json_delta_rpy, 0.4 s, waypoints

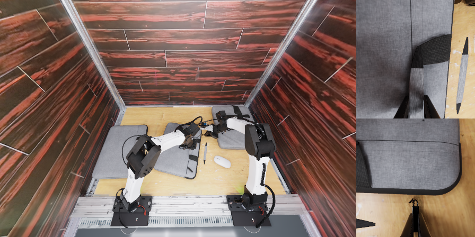R 423 -158 16, 10 52 -85, 98 -19 0, 8. L 314 -28 44, 16 -28 -95, -26 -94 24, 18. Camera -46 59 801, 63 0 -78, -1 -100 -1

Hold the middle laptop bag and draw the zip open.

{"right": {"position": {"x": 7.4, "y": -0.7, "z": 1.5}, "rotation": {"roll": 0.5, "pitch": -0.1, "yaw": 1.1}, "grip": 0.00}, "left": {"position": {"x": -5.9, "y": 11.2, "z": -9.8}, "rotation": {"roll": 2.6, "pitch": 2.4, "yaw": 0.8}, "grip": 0.00}}
